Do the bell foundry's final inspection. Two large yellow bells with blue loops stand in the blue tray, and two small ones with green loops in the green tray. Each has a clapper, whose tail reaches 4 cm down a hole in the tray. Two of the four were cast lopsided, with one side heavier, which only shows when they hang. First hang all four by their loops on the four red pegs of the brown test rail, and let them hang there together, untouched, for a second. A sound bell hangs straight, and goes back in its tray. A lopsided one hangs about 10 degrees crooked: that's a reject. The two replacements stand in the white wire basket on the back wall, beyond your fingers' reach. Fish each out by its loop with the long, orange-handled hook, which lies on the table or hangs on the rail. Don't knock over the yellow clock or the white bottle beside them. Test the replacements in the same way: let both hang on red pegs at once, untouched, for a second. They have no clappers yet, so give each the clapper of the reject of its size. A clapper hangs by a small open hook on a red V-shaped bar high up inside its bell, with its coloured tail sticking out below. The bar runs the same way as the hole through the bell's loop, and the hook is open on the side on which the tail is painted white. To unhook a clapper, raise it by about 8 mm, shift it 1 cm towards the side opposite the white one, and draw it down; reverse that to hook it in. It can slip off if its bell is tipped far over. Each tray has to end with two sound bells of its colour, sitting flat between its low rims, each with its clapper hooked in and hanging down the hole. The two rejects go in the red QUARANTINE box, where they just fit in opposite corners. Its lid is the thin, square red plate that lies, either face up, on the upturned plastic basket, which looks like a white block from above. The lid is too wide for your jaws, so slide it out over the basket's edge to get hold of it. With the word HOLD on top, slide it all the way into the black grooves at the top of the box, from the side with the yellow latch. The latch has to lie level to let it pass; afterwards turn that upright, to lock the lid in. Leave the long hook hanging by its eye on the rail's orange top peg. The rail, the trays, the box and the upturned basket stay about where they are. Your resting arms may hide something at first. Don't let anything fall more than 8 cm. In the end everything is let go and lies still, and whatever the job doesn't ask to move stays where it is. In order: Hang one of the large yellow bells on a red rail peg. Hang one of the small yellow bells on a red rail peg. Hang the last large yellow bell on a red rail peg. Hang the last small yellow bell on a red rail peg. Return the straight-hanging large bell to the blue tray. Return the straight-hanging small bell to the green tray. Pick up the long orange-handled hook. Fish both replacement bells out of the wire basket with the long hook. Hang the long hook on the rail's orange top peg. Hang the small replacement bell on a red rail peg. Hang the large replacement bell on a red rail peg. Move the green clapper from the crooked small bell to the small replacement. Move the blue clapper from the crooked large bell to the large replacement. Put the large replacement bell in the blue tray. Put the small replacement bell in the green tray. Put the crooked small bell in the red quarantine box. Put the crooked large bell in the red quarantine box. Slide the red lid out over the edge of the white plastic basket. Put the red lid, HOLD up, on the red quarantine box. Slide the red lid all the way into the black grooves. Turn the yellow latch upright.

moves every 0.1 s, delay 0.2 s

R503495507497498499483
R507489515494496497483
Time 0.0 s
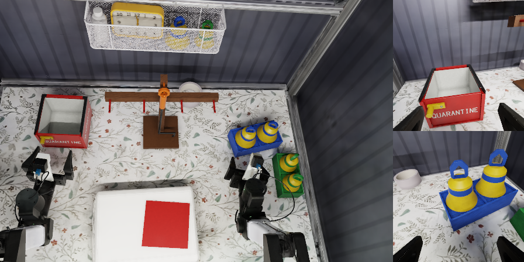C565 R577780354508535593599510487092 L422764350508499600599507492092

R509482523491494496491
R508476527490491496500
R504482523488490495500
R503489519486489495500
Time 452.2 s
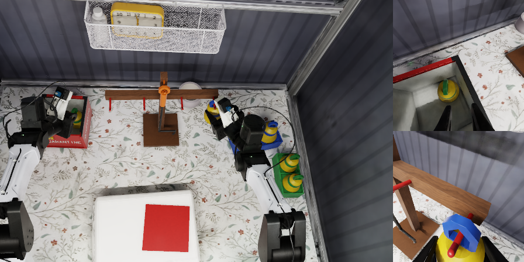C565 R544747386450528582582484555053 L432765381530564570593498462026

R500499490 L531479464496505503500
R500499490 L531479463495505503500
R500499490 L531478463495505503500
R500499490 L529477463496505503500
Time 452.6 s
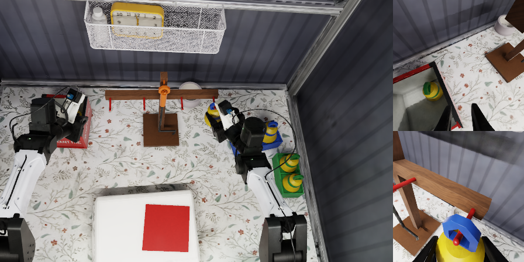C565 R544747384450529582582484555053 L443757374534566567590499456026

R500499490 L529473465497505502500
R500500490 L529468466498505502500
R500501491 L529466467499504502500
R500501491 L529466466499504502500
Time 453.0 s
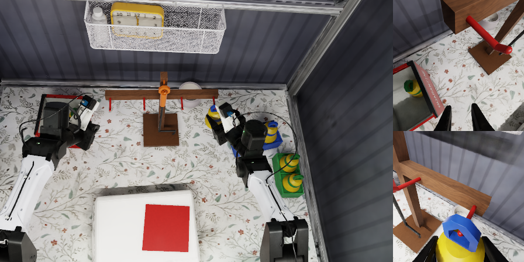C565 R544746382451528582582484555053 L453752365538569561586499449026

R499501491 L528468465498504502500
R499502490 L526469466497503502500
R500503478 L524471468497502501500
R500503466 L522473468497502501500
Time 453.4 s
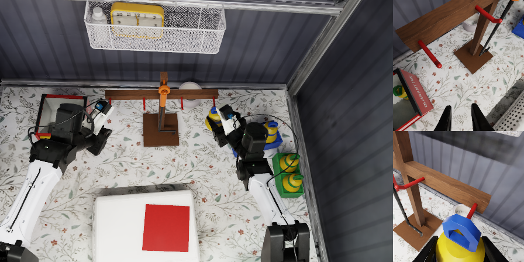C565 R544745380451528582582483555053 L464744359541570558582500442026

R486508465499494501490 L512481475
R471512473498489502490 L503486481
R465518483497487502490 L497490487
R460526488494484502490 L496490489
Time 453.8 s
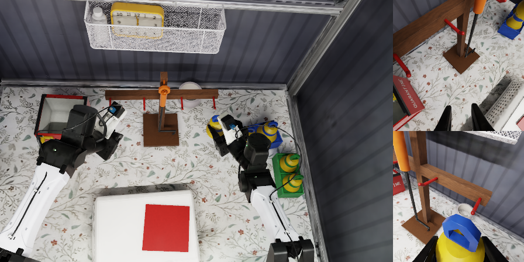C565 R542741371448524582580482557053 L471740353543572555579499439026

R458529491494484503490 L497489491
R455531495493483503490 L497488491
R453531496493482503490 L498489492
R453526497494481503490 L500493495
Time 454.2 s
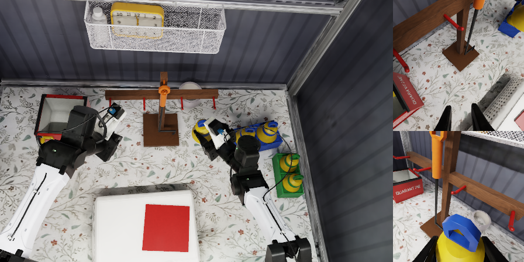C565 R529745367435524572571485569053 L470739352541573555580499440026

R454519498496482504490 L501499497
R453517497497481504490 L501505499
R452519496497481504490 L501505500
R453521495496481504490 L500505501
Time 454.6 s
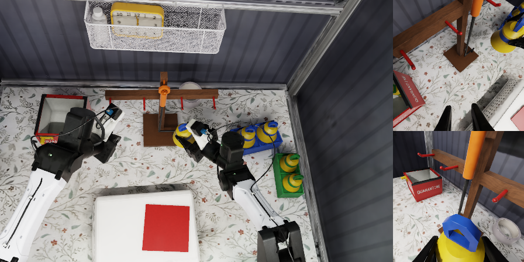C565 R515749366423525559559490580053 L470736351542572556581499441026

R453523495495481504490 L501504501
R453523494495481504490 L501504501
R454523494495481503490 L501504501
R455524494495481503490 L500504501
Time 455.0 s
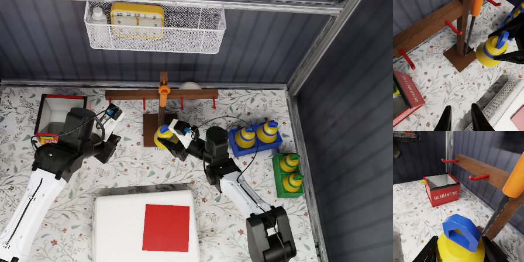C565 R500751365413522544544493590053 L470736351541572556581499441026

R458524494495482503490 L500504501
R464524494494484502490 L501504501
R471524493494486501490 L501504501
R480523494494490500490 L500504501
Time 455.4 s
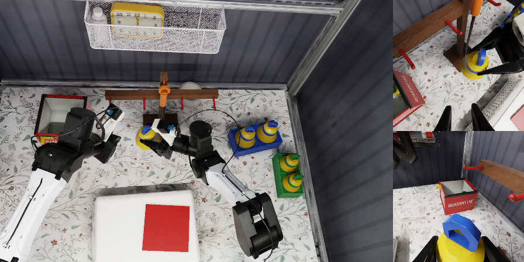C565 R486753363406519529529495596053 L470736351541572556581499441026

R484524494494491500490 L500504501
R486525495494492499490 L500503500
R486526496494493499490 L500503500
R487526496494493499490
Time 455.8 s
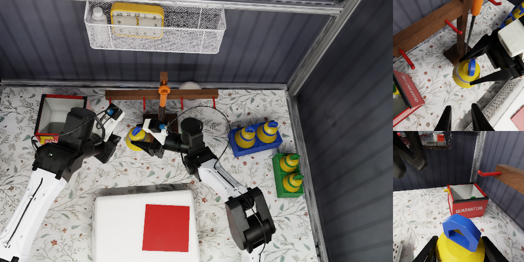C565 R481754362404517521521496598053 L470736351541572556581499441026

R488526495494494499490
R488526496494494499490
R489525496494494499490
R490524497494494499490
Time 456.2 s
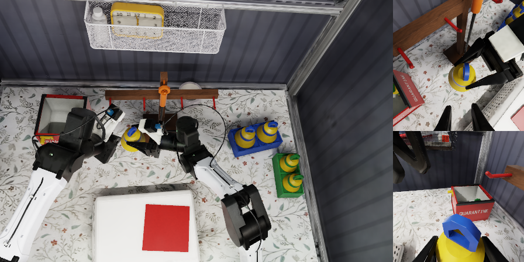C565 R477755362403516517517497599053 L470737351541572555581499441026

R493523497495495498490
R496523497495497498490
R498524497494497498490
R498525497494497497490
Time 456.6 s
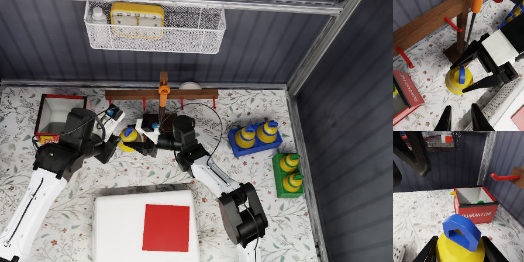C565 R475754362402515515514497599053 L470737351541572555581499441026

R498525497494497497490
R498525497494498497490
R499524498495498497490
R499518497496499498490
R500510497
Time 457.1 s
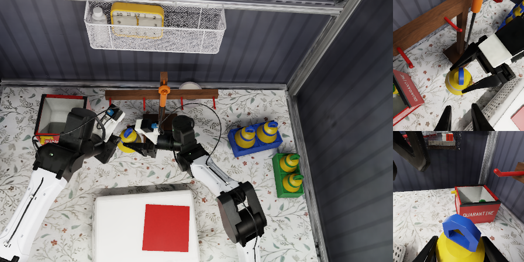C565 R475758362402517513513499599053 L470737351541572555581499441026

R500504498
R500502498
R501502498
R501502499
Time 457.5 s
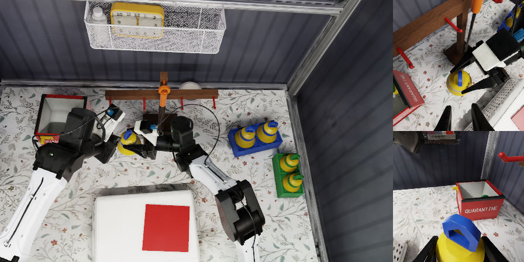C565 R474760361402518512512501599053 L470737351541572556581499441026

R501502499
hold
hold
hold
hold
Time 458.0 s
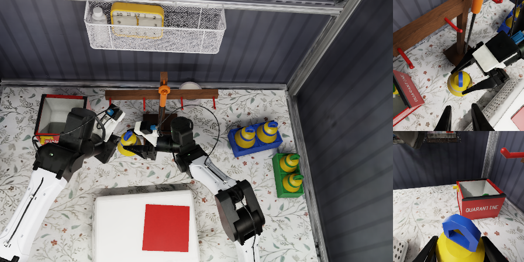C565 R475761361402518512512502599053 L470737351541572556581499441026

R500498500
L506512506
R500498500 L512523511500500501500
R500497500 L511523511
R500497501 L513523513
R500497500 L511518514
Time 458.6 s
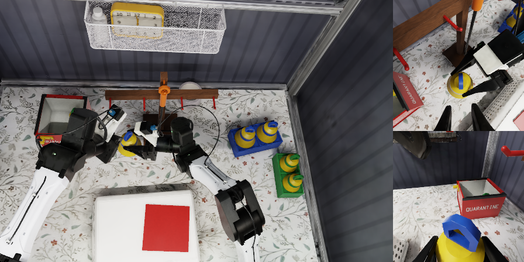C565 R475761361402518512512502599053 L472743352542573554580499440026

R500497500 L510515515502499501500
R500497500 L509515513
R500498500 L508513512
R500498500 L506510510
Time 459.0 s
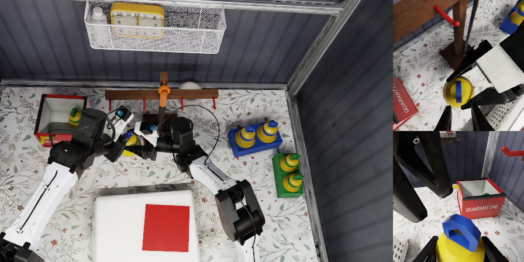C565 R475761361402518512512502599053 L475748356542573554580499439026

L505508509
L504508508
L504508507
L504509507
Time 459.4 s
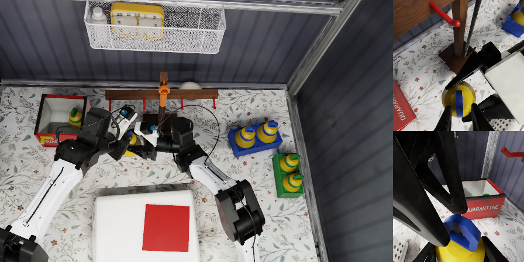C565 R475761361402518512512502599053 L477751358542573554580499439026

L504508506
L503506504
L502504503
L501502502
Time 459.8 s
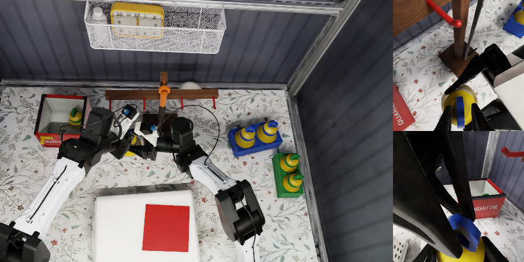C565 R475761361402518512512502599053 L478753360542573554580499439026

L500502502
L500503502500499501473
L500503502500499501473
L500502501500499501490
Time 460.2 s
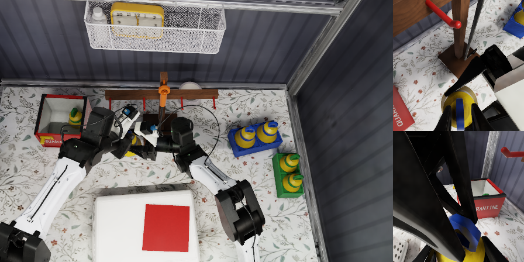C565 R475761361402518512512502599053 L478753360542573555580500440010

L500502500500500501492
L500502500500500501493
L500502500500500501493
hold
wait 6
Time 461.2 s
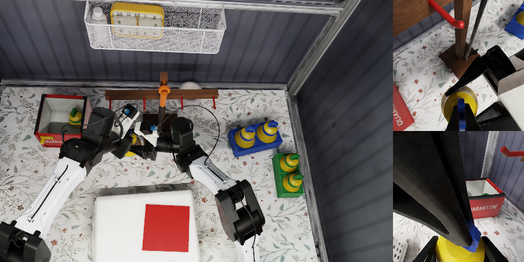C565 R475762361402518512513501599053 L478753360541573555581500441008

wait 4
R500498500
hold
hold
R500498500
R500498500500499500524
R499498500500499500524
R500498500500499500521
R500502502 L499493500
R500507503 L500485501503500498493
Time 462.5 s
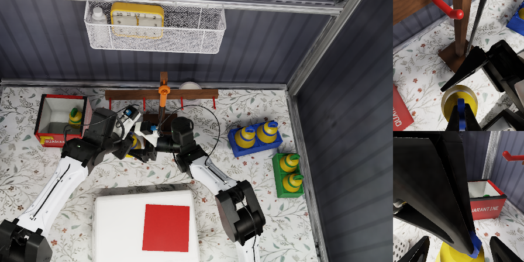C565 R475759360402517510511500599075 L478757360539575553580500440008

R500507504 L500485501503500498493
R512505503 L486481504503495497493
R524503502499502499500 L472478508504490497493
R523503501 L473479507504490497493
R529503498498502499500 L463476509504487497493
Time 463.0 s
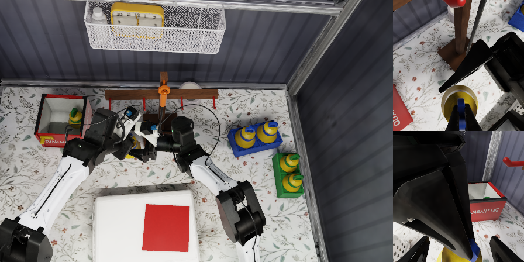C565 R475759360402517510510500599075 L477757360539575553581500441008

R529504494497501499500 L459477509504485498493
R531507491497500498500 L455479510503483498493
R530506490497499499500 L451481510503481498493
R529507491497499499500 L450482511503481498493
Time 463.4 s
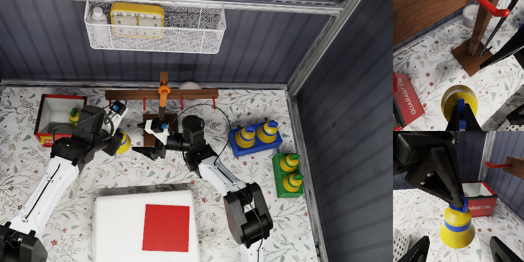C565 R484756361402516513513499599075 L466752363533573560587501451008

R528509491496499498500 L451483511503481498493
R519511491495499498500 L451485513504482497493
R511512492495499498500 L451485514504482497493
R506513493495499498500 L452485515505482497493
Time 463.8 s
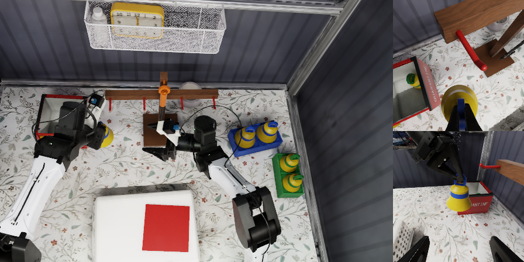C565 R492754361402516513513498599075 L452750367522573565594501466008

R504515493495499498500 L453486518505482498493
R504515494495499498500 L454487521506483498493
R504514494495500499500 L454487524507483498493
R503512496495500499500 L455489528507484498493
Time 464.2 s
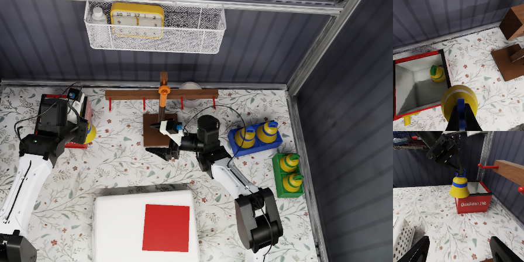C565 R493754360402516513512498599075 L438750369512573568598501481008

R502508498497500499500 L459492529507485498493
L465495527506487498493
L471495523505488498493
L477493520505490498493
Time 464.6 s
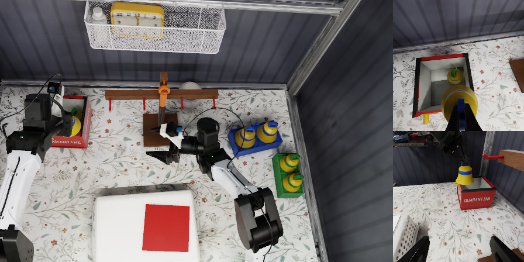C565 R493758358402518511512502599075 L426750374504571570600501494008

L480490519506491499493
L481491517506492499493
L482491516505493499493
L482492516505493499493
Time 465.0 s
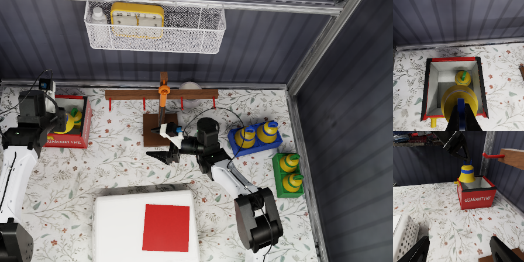C565 R493758358402518511512502599075 L421751377500571571600500500008

L483492515505493499493
L483493514505493499493
L483493514505493499493
L485492514505494499493
